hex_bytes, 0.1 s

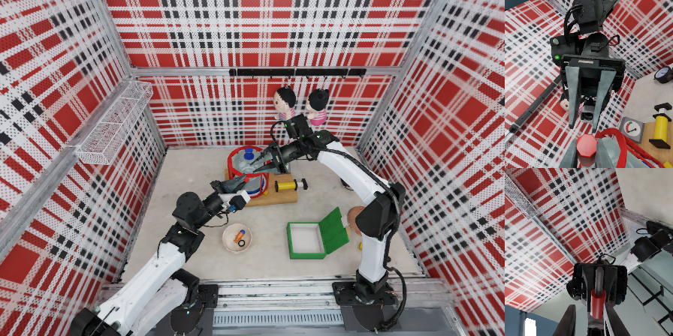R 14 501 442, -91 27 -31, 38 82 -42, 25. L -22 502 391, 75 -15 64, 50 77 -40, 16. Camera 837, 0 75 66, 100 -1 0

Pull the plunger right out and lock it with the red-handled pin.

85B82477B80184575FB7A800800800800800800F38
